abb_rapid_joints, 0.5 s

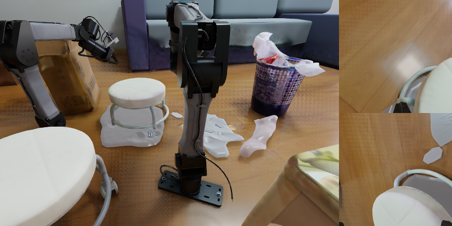R joints 26 85 98 -64 9 95, 346 -132 297, 61 15 -78, -74 -26 -62, 92. L joints 2 85 81 -37 22 9, 423 237 260, 70 -34 -63, -34 -93 12, 0. Camera -361 -340 488, 81 29 -50, 34 -94 0
T_ROB_R: MoveAbsJ [26.4,85.2,98.4,-64.5,8.8,95.2], vmax, fine, tool0;
T_ROB_R: g_MoveTo 92.0;
T_ROB_L: MoveAbsJ [2.2,85.0,80.8,-37.0,21.7,8.7], vmax, fine, tool0;
T_ROB_L: g_MoveTo 0.0;

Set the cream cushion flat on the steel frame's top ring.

Stop;
